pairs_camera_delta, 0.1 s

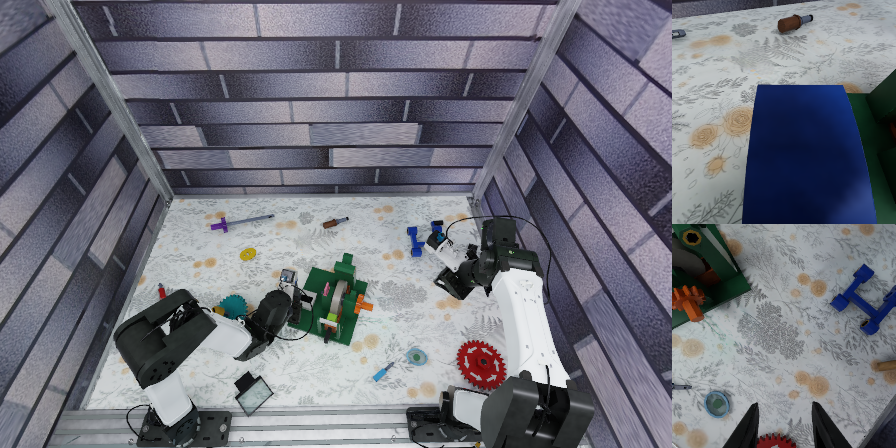R 263 130 793, -29 23 93, 74 -57 37, 40. L -121 202 945, 27 -32 91, 95 24 -20, 18. Camera 903, 0 -63 -78

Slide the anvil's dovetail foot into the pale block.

R: rotation rx=+0.0 ry=+0.1 rz=+0.0 | L: position x=+4 y=+0 z=-1 rotation rx=+0.0 ry=+0.6 rz=+0.0 grip=-18
